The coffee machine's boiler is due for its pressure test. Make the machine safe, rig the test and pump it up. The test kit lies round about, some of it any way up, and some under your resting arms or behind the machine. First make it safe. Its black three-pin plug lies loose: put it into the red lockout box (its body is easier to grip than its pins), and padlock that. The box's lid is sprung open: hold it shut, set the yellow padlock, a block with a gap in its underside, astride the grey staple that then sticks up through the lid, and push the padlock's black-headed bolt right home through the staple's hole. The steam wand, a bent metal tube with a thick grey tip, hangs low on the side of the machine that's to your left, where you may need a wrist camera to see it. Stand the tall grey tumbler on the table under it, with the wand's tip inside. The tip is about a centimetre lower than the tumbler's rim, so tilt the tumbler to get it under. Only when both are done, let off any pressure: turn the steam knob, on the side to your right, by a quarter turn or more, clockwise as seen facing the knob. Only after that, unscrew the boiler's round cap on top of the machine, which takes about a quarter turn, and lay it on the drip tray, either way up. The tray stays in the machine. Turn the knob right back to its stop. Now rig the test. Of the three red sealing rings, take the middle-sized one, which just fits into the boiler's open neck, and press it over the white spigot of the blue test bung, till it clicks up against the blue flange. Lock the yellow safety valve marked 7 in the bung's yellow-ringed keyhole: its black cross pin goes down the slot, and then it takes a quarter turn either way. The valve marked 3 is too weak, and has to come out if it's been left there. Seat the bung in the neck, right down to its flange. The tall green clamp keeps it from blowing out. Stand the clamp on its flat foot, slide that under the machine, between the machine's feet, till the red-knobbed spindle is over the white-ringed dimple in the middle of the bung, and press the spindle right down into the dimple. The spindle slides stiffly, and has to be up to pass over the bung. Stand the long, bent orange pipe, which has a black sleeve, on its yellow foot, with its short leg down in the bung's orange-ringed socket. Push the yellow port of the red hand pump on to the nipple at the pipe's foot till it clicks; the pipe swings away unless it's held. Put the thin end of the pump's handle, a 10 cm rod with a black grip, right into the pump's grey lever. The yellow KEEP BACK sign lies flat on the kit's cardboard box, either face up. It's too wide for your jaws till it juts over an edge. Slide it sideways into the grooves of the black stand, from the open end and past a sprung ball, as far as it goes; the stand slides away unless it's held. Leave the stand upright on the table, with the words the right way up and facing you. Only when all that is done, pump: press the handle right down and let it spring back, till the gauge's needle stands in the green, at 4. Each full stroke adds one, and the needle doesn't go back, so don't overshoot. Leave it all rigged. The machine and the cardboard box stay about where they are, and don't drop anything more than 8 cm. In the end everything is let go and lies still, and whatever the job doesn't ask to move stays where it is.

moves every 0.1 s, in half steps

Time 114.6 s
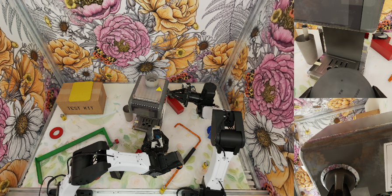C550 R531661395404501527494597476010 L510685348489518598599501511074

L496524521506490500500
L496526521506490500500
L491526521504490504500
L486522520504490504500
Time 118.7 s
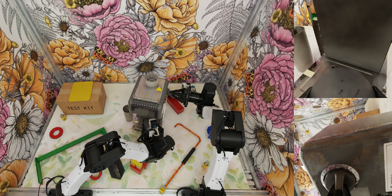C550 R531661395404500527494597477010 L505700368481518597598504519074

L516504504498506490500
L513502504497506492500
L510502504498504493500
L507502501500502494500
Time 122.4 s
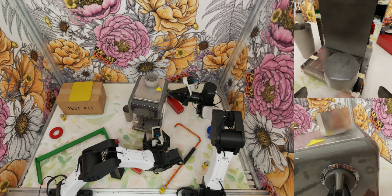C550 R531660394404499526526514596010 L510693353484520597599498516090

R501506501589502474500 L496480493
R501506501552502483500 L496498496
R503506503521502492500 L496508499
R500506503514502494500 L497508500
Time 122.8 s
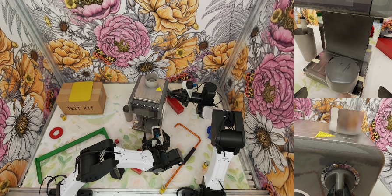C550 R531661394403499526526488596011 L509691352484519597599498517090

R500506503513502495500 L500506500
R500506503513502495500 L500504500
R500506503511502497500 L500504500
R500506503508502497500 L500504500
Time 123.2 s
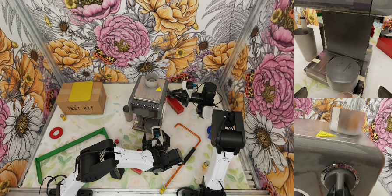C550 R531661394403500526526486596011 L509691352484519597599499516090

R500506503507502498500 L500504500
R500506503 L500504500
R500506503
R500506503
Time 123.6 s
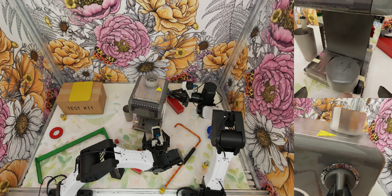C550 R531661394403500526526483595011 L509691352484519597599499516090

R500506503
R500504503
R500504503
R500504503501502499520
R500504503501502499520
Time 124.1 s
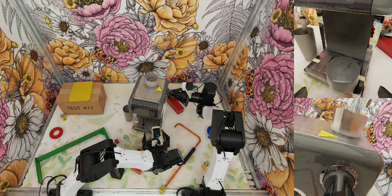C550 R531660394404499527527474593023 L509691352484519597599499516090

R501508501490500502513
R503514497473498505500
R504516496470496505500
R503516497470496505500
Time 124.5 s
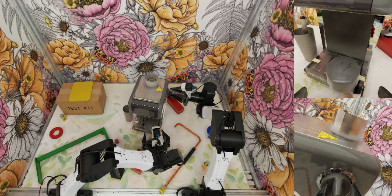C550 R531659395404499528527471592030 L509691352484519597599499516090

R503516497473496505500
R503514497477498503500
R503512497484498502500
R501508499490498502500
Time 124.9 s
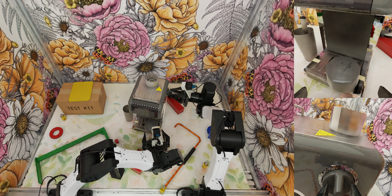C550 R531661394404500527527481594030 L509691352484519597599499516090

hold
hold
hold
hold
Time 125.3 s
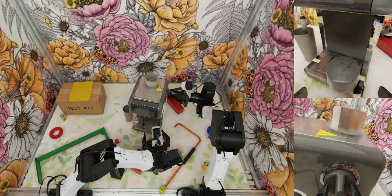C550 R531661394404500526526483595030 L509691352484519597599499516090

R521502495 L475488506497500500495
R539502491 L449474512496500499495
R558502486 L431456514494502497490
R546502486 L455442518498500487490
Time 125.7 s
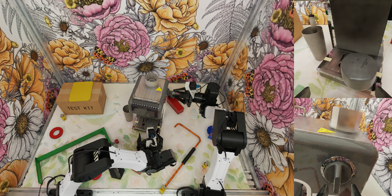C550 R536661394404500527527483595030 L500692352483521596598507516081

R539504488501502499500 L459430522500500483490
R534506488499504499500 L457438522497502486490
R542508491496506499500 L435446521494504492490
R535504492497506500500 L455452521498502490490
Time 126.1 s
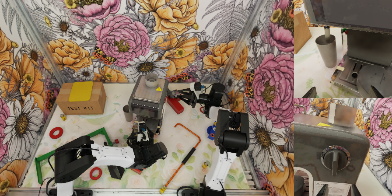C550 R542662394404500529529485595030 L491684354483524596599505516066

R530504504494514500495 L458446521498502487490
R522506515492520500495 L457448519497504489490
R523512525486526500490 L435444521496504490490
R522510521489524500491 L454448519498504490490
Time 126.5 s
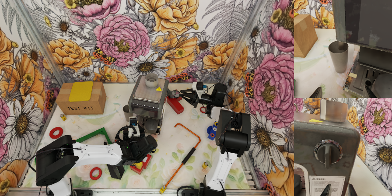C550 R545663395406501534534488593023 L482680356483526595599505516053

R527514523486526500494 L458446518500504489493
R530516526484530499500 L455452518497506492500
R535522530480534498500 L437450520496504493500
R529518522484528499500 L454452517498504490500
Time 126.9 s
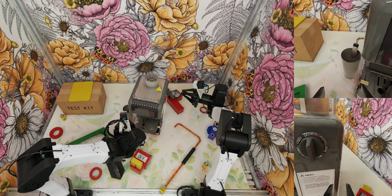C550 R549666400411505546546496589017 L472673359483528594599504516047

R530518521486528497500 L456450516498506490500
R533520521484530496500 L452456515496508493500
R539524523482532496500 L434452520494506494500
R531518516487526496500 L454456514497506494500
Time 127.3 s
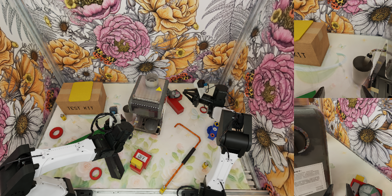C550 R552670404418510556557502582017 L462666361484530594599502516047

R533522515486526495500 L455458512497506494500
R536524515484528493500 L451466511494508497500
R543530516481532490500 L430460516494506497500
R550534515480534489500 L422458514497508494500
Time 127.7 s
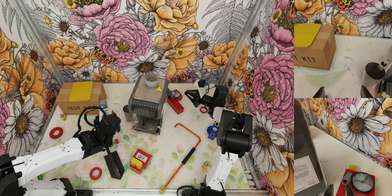C550 R556674407425517564566509574017 L451661364484533593599502517047

R553536514479536488500 L425464511497510494500
R550532512481534488500 L437478508497510497500
R551534507481534485500 L439490505498512496500
R554536505480532483500 L436500506501512496500
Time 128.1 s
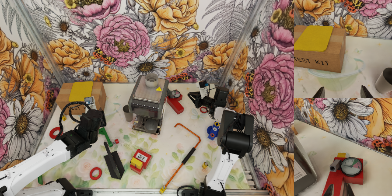C550 R563681409437529572577515562017 L437660365483536592598502517047

R552532500483530483500 L441500504503512494500
R554534496481528482500 L448500505508512494500
R554534493481528482500 L452502507514514491500
R554532490480528481500 L451506505515514490500
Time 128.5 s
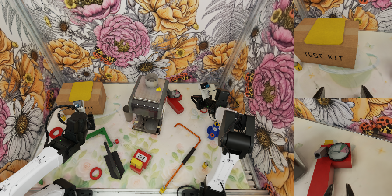C550 R569688409449541575585517549017 L424667363483540590598503518047

R553530488480526481500 L449506507518514490500
R553530485480526481500 L454502511521514490500
R555528483481524479500 L455504512524516490500
R542516488487518482500 L478488515524516492500
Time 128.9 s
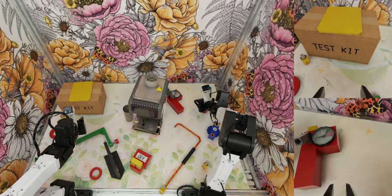C550 R575695407460554574592517537017 L411677362482542589598500519047

R544514484487518482500 L479484516525518491500
R546514481485518480500 L472484520529518489500
R552518478483520478500 L454498519529516489500
R542508482487514482500 L475490517525516494500
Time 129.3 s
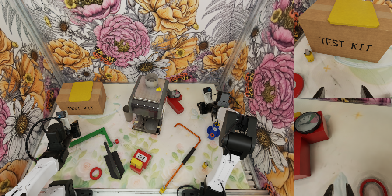C550 R580700404470564571595514527017 L402684361485541590598495519047

R548514474483516478500 L483484523528520494500
R556520465477520475500 L478480529532520495500
R549516469481518476500 L475482523530516495500
R556520459477518475500 L472488523528518497500
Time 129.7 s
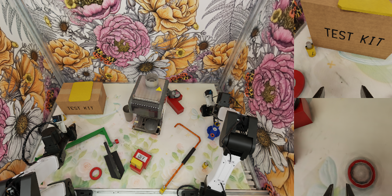C550 R586705400482574565598509517017 L397692362490541591598489516047

R561524451471520472500 L471480530532520498500
R550514459478516476500 L455492532530518498500
R536502474487510482500 L455498532528520499500
R521490487495502487500 L456490541526520505500
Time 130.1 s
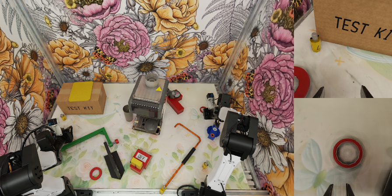C550 R591710394492582557600503509017 L389702363494542590597481515047

R515484495500500492500 L452484550523518511500
R513482498504498493500 L456470557523518517500
R513480501504498493500 L450470563515514520500
R510484501503500494500 L455480559505512521500
